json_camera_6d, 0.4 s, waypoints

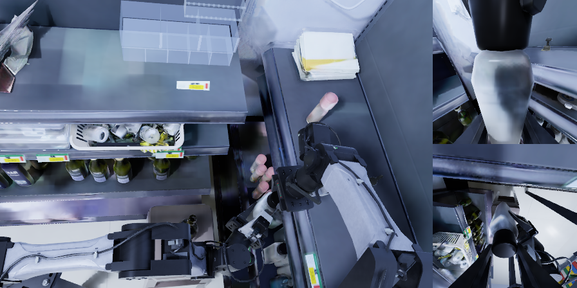R 155 135 814, -26 42 87, 18 91 -38, 40. L 122 187 910, 58 -65 50, 77 64 -6, 43. Camera 828, 18 -45 -88
{"right": {"position": [0.155, 0.135, 0.814], "rotation": [0.948, -0.059, 0.314, 0.183, 0.906, -0.382], "gripper": 0.040}, "left": {"position": [0.122, 0.187, 0.910], "rotation": [0.280, -0.419, -0.864, 0.768, 0.638, -0.060], "gripper": 0.043}}

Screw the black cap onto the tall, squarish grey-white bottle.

{"right": {"position": [0.152, 0.132, 0.816], "rotation": [0.957, 0.136, 0.256, -0.012, 0.901, -0.433], "gripper": 0.034}, "left": {"position": [0.117, 0.182, 0.909], "rotation": [0.294, -0.409, -0.864, 0.789, 0.615, -0.022], "gripper": 0.000}}
